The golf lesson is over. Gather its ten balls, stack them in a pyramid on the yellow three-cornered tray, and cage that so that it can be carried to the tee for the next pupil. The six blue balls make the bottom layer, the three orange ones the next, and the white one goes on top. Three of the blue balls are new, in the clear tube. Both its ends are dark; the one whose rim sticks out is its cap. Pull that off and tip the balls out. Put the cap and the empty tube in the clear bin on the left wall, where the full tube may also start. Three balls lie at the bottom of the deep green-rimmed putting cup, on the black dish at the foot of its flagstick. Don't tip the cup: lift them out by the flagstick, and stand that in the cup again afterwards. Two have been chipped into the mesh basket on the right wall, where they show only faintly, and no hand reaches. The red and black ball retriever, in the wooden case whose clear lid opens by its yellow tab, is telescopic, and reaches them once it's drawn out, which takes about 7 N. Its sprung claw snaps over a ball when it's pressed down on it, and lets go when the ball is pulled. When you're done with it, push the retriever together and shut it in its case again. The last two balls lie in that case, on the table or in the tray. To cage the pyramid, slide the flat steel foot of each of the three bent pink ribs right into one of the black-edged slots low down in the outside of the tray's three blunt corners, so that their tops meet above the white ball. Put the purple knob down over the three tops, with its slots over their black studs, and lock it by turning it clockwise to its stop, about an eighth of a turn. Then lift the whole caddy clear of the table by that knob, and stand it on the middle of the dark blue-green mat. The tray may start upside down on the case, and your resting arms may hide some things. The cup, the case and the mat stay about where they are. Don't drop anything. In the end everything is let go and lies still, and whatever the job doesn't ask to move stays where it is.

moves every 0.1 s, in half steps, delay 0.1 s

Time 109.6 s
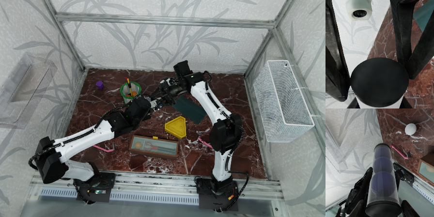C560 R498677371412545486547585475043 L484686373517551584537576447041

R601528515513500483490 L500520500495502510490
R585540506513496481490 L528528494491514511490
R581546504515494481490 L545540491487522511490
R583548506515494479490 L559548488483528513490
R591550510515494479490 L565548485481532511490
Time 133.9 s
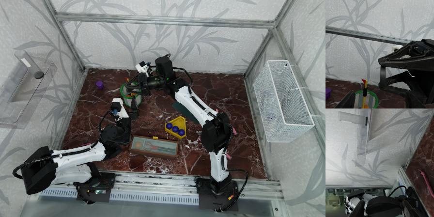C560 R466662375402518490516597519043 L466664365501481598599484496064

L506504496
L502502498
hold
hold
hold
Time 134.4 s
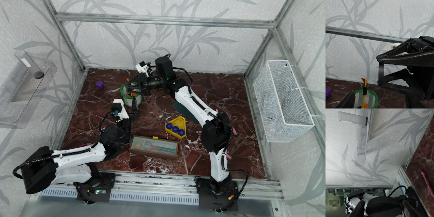C560 R466662375402518490516597519043 L467665365502481598599486495064

hold
L503496516500500502466
L504492530500500504466
L507490540500500504482
L507486542500498504500
L508486531
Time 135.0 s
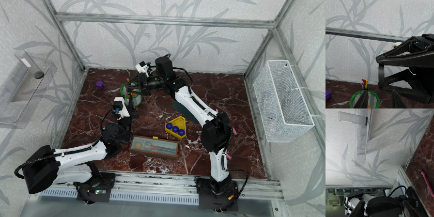C560 R466662375402518490516597519043 L467665369502481598599489496031

L508486528
L504488526
L504486528
L504486528
L504488528
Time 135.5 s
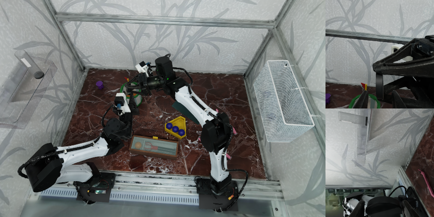C560 R466662375402518490516597519043 L468664373502481598599491496031

L502488524
L501490518
L503490514
L503490512
L501490512
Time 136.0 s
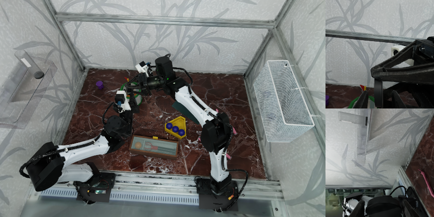C560 R466662375402518490516597519043 L468664375503481598599491496031

L499492508
L498498504
hold
L500500502500500500470
L500500502500500500470
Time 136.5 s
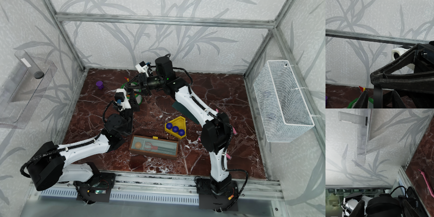C560 R466662375402518490516597519043 L468663376502481598599489496012

L500498500500500500489
L500500500500498504494
L500500500500498504494
L500500500500498504494
hold
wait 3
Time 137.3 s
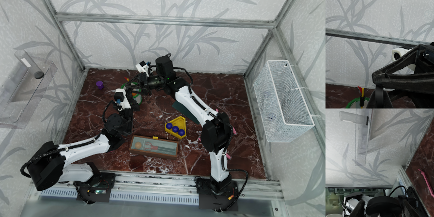C560 R467661375402518489515597519043 L468663376502481598599487495007

hold
hold
hold
R500504500498500500515
R500504498498500500515
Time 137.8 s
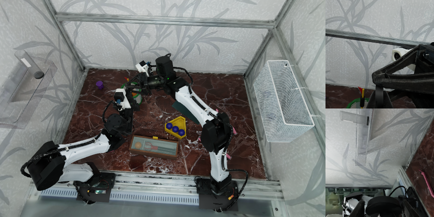C560 R467661375402517489515597520044 L468663376502480598599487496007

R500504498498500500514
hold
R506502504 L498496498501502490494
R506502504 L498496498501502490494
R534498506502502500500 L498496498501502490494
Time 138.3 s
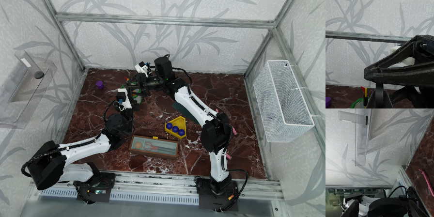C560 R466662374402518489516597518057 L468664376502481598600493497007

R563492506 L498496498501502492494
R566484503504502502500 L498496498502502494494
R580484494508512503500 L496490496503500492494
R587496486510522501500 L492488497503500492494
R591506479512528503500 L494490496504500496494
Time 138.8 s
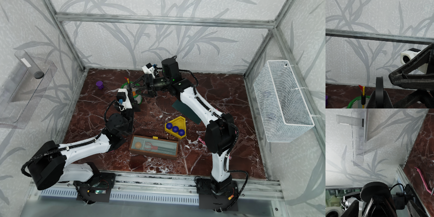C560 R477668374402521493520597513058 L468664376502482598599490496007

R559480490518522505500 L496494498
R558472496523524508500 L470492502500500506494
R562476496525528508500 L442492508497498512494
R581496488518534505500 L421490512495498518494
R562482498518526505500 L453508509493504519494
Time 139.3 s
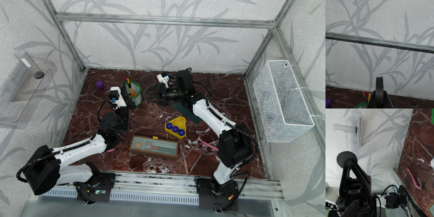C560 R491674370403522510523597511058 L458656376497477597599487500007

R560474502521528507500 L465526511486506525494
R564482499523528506500 L467534514482508529494
R580500490518534503500 L443528516480504529494
R560488498516526503500 L463526511484506523494
R560482498518528505500 L469526510482508523494
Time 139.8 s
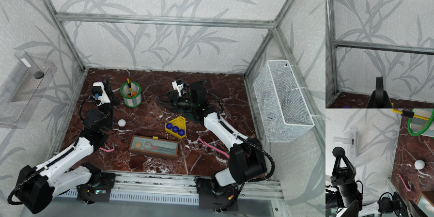C560 R504678367406522527526596511058 L443652377494477597600494505007

R566488497520530505500 L465524513480508526494
R584504490518534503500 L443512512480504526494
R562490498516526503500 L462504507483506519494
R560486498518526503500 L470494502483506519494
R564492495518528503500 L464498503479506522494
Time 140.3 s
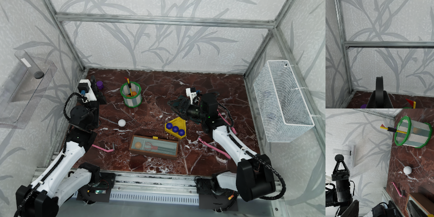C560 R515682365412521543528595511058 L432651378494482598600503506007

R581506488516534501500 L442494502476500524494
R562496496516526501500 L460498503479502518494
R560492498518526501500 L468498500477504518494
R566496495518528501500 L462502501473504518494
R583508488516534501500 L440494498471500520494
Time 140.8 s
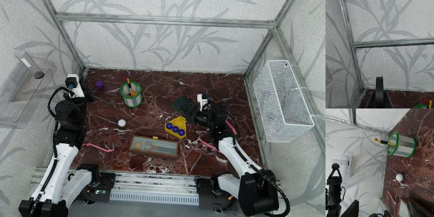C560 R528687362421520559530595509058 L419646377490490599599512511007

R562496492514526501500 L462498497477502516494
R560494494516526501500 L468502498473504516494
R566498493516528499500 L464506499469504516494
R583510488514534499500 L439494494467500516494
R562500492514524499500 L460500499473502512494
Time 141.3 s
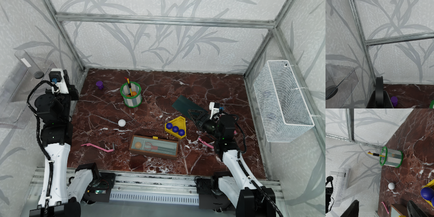C560 R544693358436517575532595505058 L403636374482497598596522518007

R532488498512512499500 L466510498471506512494
R510482503510504499500 L460514497467506512494
R504480504510502499500 L437502490467500512494
R504482504510502499500 L460504495475502510494
R504482504510502499500 L465510492475506510494
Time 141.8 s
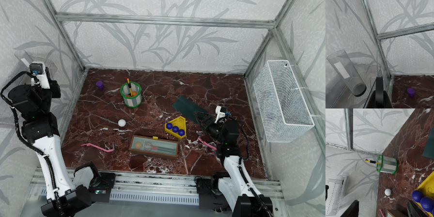C560 R546693358438516577532594506058 L391632372477508597593530520007

R504484504508502499500 L455516491471506510494
R504486502506502500500 L433502485471502512494
R504490502 L457504491477504510494
R502492500 L461518493476508508494
R502494500 L455522487474508508494
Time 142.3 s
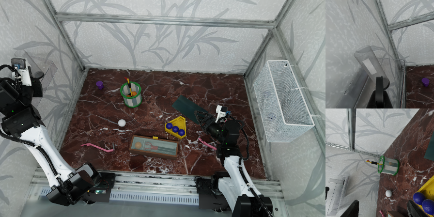C560 R546692358439514578532594508058 L380630370474517595591538518007

R500494500 L430512481475506510494
L453514489480508505494
L459528491476510504494
L457536487472512504494
L445534482472508504494
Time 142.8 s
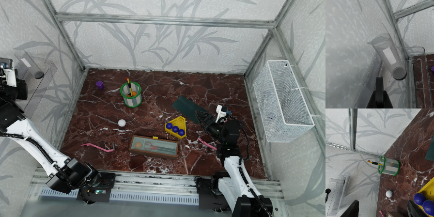C560 R547691358439514578532594509058 L366629366470526592588545515007

L459564487464508497494
L486588495459510491494
L502586500463510489494
L504580498465508488494
L504570498469506488494
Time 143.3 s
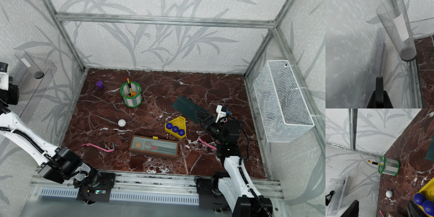C560 R547691358439514578532594509058 L359640363472545585589546505007

L502562498471504490494
L504556500475504490494
L504550502477504492494
L504544502481504493494
L504540502483504493494
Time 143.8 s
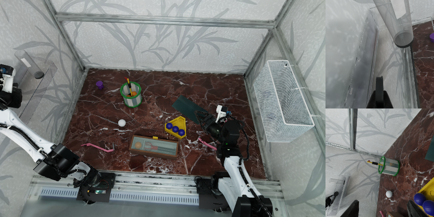C560 R547691358439514578532594509058 L358646363473554580590543501007

L504538502483504493494
L504540502483504491494
L504538504483506491494
L506530504487506493494
L508522503492506495494
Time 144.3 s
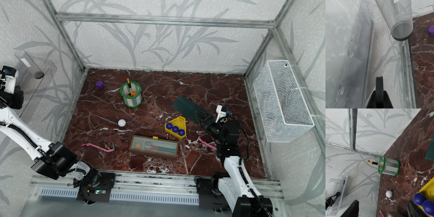C560 R547691358439514578532594509058 L358650363474559576591542498007

L508518503494504494494
L508518503494504494494
L508518503494504494494
L506516504494504496494
L504512502
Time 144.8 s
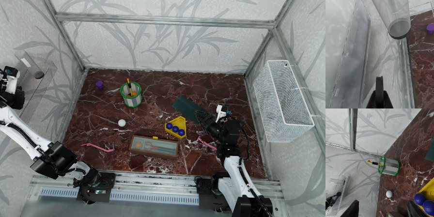C560 R547691358439514578532594509058 L359651363476561575591540496007

L502506500
hold
hold
L500500500500500498520
L500500500500500498520
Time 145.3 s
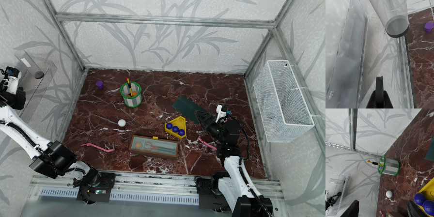C560 R547691358439514578532594509058 L359652363477562575592540495018

L500500500500500498515
hold
hold
hold
L502464506518502505500
L505432510533502510500
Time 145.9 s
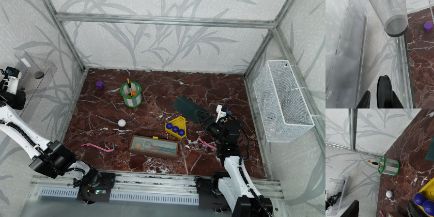C560 R547691358439514578532594509058 L359651364477561576592540495025

L507408508543502513500
L510394499549498515500
L534408496541498509500
L556426496528496506500
L576458501514498499500
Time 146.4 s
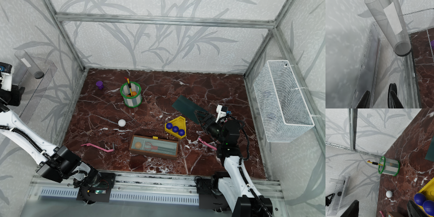C560 R547691358439514578532594509058 L363637363473543586588546505025

L588484502502498496500
L578504498493496492500
L570528491483492487500
L565542487479490485500
L569546485475490486500
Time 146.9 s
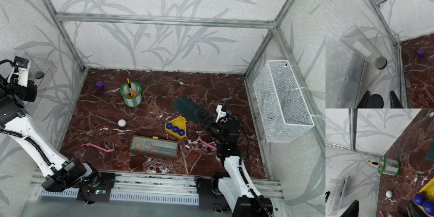C560 R547691358439514578532594509058 L381636366478546586589545498025

L569548479475488488500
L566552475475488488500
L560556474475486488500
L558562474473486488500
L554566474473486488500
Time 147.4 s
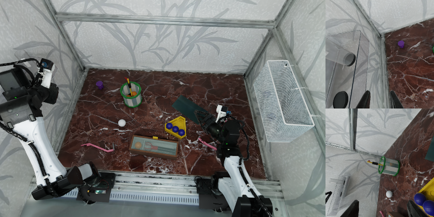C560 R547691358439514578532594509058 L399644364484560578592539489025

L552568474473484488500
L550568474475484488500
L552566474475484490500
L550564474477484492500
L550564474477484492500
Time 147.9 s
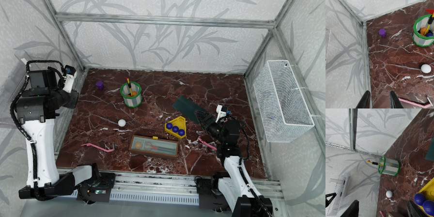C560 R547691358439514578532594509058 L415655362490573567594530481025

L548564476477484492500
L548564476477484494500
L549566480475484494500
L549570482476484496500
L549568482476482496500
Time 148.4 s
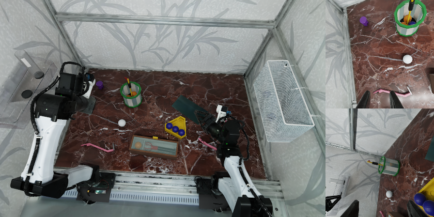C560 R547691358439514578532594509058 L429666359494583556595522477025

L551566480476482496500
L551564480478484498500
L551566480478484498500
L553566480478484500500
L553564480478484500500
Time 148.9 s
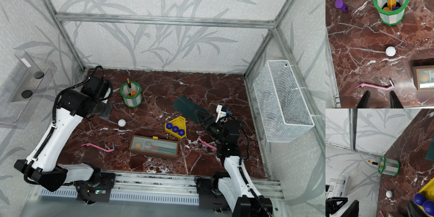C560 R547691358439514578532594509058 L444678356496591542596515475025

L555562480478486500500
L555562480478486500500
L557562478476486500500
L561562478476488500500
L562562475476488500500
